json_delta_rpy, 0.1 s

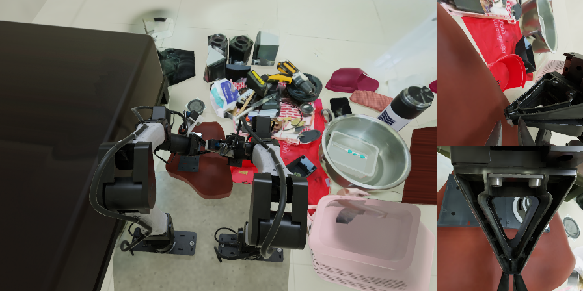R 288 -10 180, 27 76 -59, 93 -5 36, 3. L 288 17 185, 14 -86 -49, -33 -51 79, 14. Camera -96 -40 917, 48 3 -88, 7 -100 0

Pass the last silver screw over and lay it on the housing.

{"right": {"grip": 0.01}, "left": {"position": {"x": -0.2, "y": 0.2, "z": -0.6}, "rotation": {"roll": 0.1, "pitch": 0.1, "yaw": 0.1}, "grip": 0.08}}
